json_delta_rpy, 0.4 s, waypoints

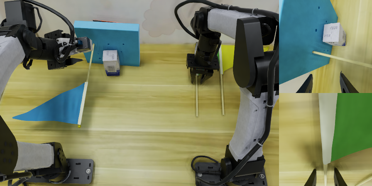R 314 -181 15, -28 2 -96, -7 -100 0, 26. L 328 210 148, 45 -47 -75, -88 -13 -45, 42. Camera -83 -1 720, 44 3 -90, 3 -100 -2

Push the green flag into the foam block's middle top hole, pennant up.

{"right": {"position": {"x": -2.8, "y": -1.8, "z": 6.7}, "rotation": {"roll": -0.3, "pitch": 0.6, "yaw": 0.0}, "grip": 0.00}, "left": {"position": {"x": -0.1, "y": -0.2, "z": 0.1}, "rotation": {"roll": -0.1, "pitch": -0.1, "yaw": -0.1}}}
